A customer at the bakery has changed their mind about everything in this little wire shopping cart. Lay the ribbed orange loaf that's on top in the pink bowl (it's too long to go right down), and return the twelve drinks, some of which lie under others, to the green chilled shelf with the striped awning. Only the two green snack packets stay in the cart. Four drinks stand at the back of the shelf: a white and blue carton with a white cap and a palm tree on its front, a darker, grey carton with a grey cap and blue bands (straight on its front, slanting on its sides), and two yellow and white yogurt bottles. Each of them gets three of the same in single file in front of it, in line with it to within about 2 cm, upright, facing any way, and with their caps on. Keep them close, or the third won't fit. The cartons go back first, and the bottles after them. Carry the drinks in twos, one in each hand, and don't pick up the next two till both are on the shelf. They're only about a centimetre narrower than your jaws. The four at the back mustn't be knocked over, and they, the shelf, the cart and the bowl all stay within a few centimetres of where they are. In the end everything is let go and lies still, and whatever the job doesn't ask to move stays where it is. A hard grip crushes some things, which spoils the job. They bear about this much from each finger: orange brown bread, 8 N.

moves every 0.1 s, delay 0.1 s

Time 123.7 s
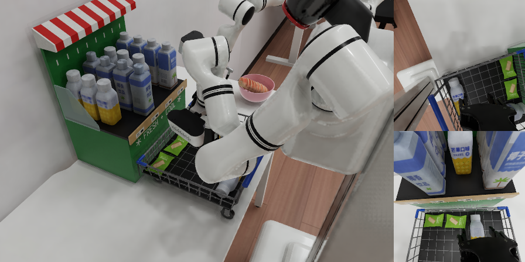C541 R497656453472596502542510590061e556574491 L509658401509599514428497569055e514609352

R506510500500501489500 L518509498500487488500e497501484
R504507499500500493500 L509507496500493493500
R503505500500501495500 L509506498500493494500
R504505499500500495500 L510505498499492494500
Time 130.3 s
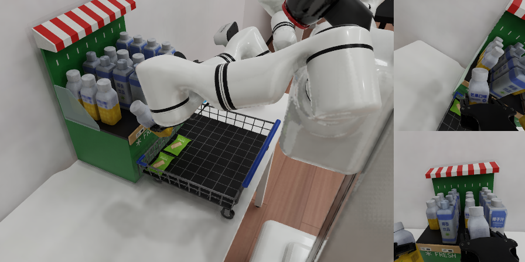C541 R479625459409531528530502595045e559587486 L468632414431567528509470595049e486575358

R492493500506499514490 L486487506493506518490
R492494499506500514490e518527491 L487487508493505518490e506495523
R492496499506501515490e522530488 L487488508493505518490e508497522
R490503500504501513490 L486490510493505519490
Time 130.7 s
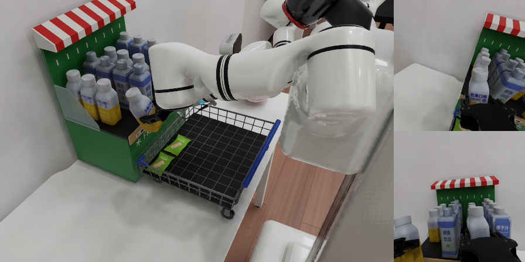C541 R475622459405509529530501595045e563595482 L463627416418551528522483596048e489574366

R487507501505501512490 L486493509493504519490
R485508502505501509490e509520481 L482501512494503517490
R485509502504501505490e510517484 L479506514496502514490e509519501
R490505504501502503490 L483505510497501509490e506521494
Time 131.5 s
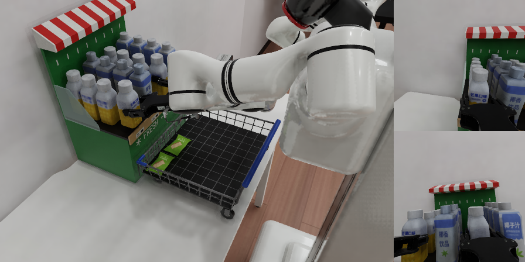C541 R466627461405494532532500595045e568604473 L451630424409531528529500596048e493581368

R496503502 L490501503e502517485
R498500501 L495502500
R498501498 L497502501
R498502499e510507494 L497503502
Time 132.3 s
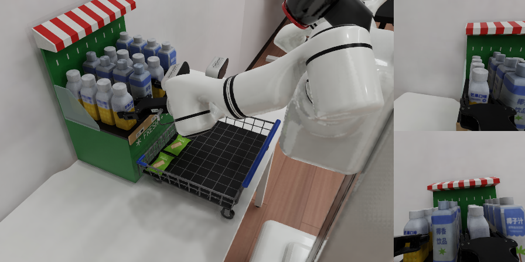C541 R464630463406495532532500595045e573608471 L448633425409531528529500596048e495588363

R500498497
R500498497
R500498497
R500498498
hold
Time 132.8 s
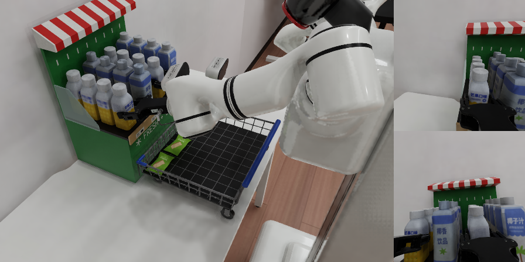C541 R464630462405494532532500595045e573608470 L448633425409531528529500596048e495589363

hold
hold
R500499500500500501514 L500499500500500501514
R500500500500500501508 L500499500500500501508
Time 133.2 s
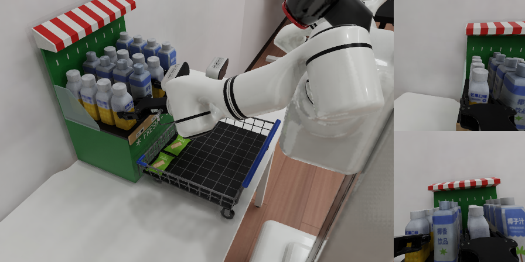C541 R464630462405493532532500595046e573608470 L448633426409530528529500596049e495589363

R500500500501500500506 L500500500500500500506
R500502500 L501502500
R500502500
R500502500
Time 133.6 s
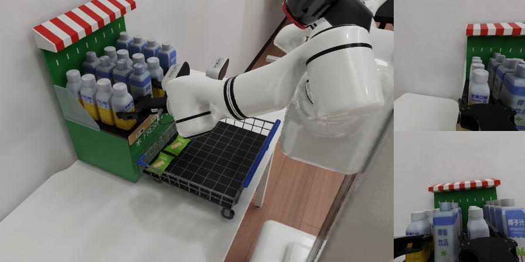C541 R464629462405493532532500595053e573609470 L448633426409530528529500596056e495589363

R506499498 L505499497
R512496496 L511497494
R516494496 L514495491
R515493496 L514495492e505512491
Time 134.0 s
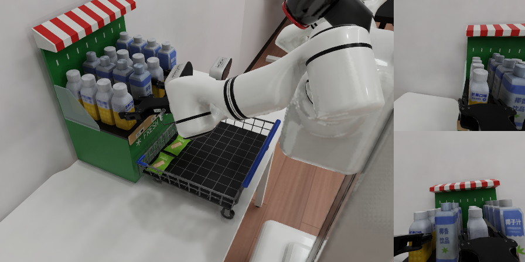C541 R468628461405493532532499595053e576609471 L451632423409530528529500596056e496590362

R513494496e518507498 L513496493e507514490
R511495497e519507496 L510499493
R512494498 L511494494
R513488496 L513489494
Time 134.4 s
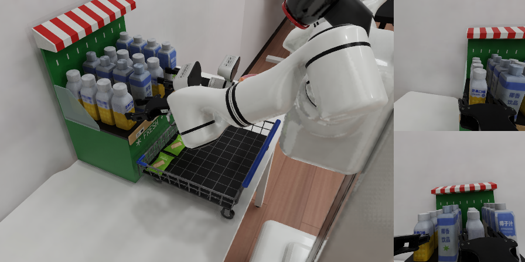C541 R473626459405493532532499595053e581611471 L455630421409530528529500596056e497593360

R509491498 L509493497e503506496
R503497500e505502498 L503497500e503506496
hold
hold
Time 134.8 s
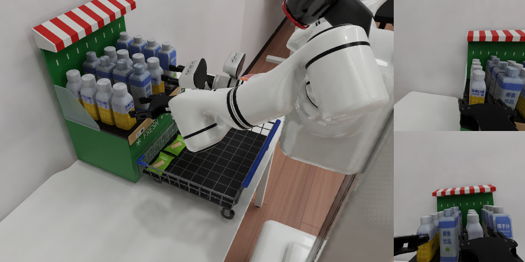C541 R475624459405493532532500595053e584611472 L458628420409530528529500596056e498594359

hold
hold
hold
hold
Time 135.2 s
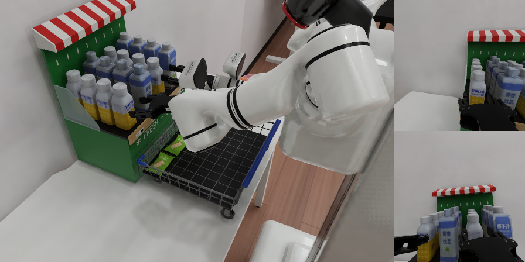C541 R475624458405493532532500595053e584611472 L458628420409530528529500596056e498594359

hold
hold
hold
hold
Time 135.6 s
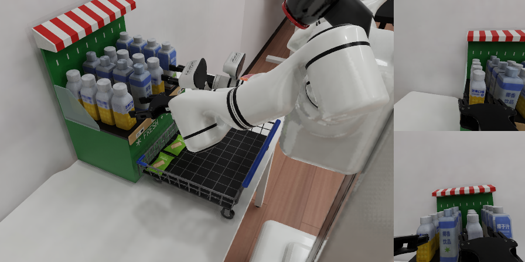C541 R475624459405493532532500595053e584611472 L458628420409530528529500596056e498594359

hold
hold
hold
hold
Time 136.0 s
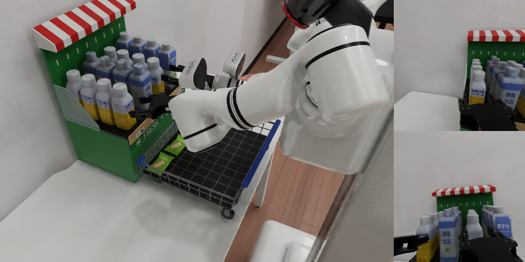C541 R475624459405493532532500595053e584611472 L458628420409530528529500596056e498594359

done
